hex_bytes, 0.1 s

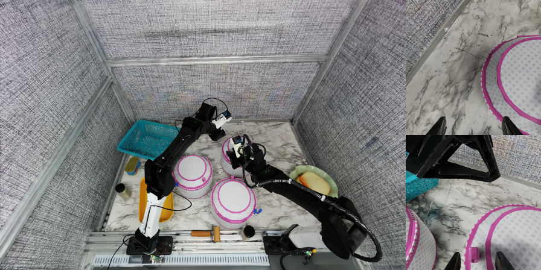R 125 697 476, -43 43 79, 88 -1 48, 30. L 76 665 585, 55 70 45, 52 14 -85, 52. Camera 903, -2 77 64, 100 2 0

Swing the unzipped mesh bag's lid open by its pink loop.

7FB7F38028107F27FCAB38008008008008008006C1
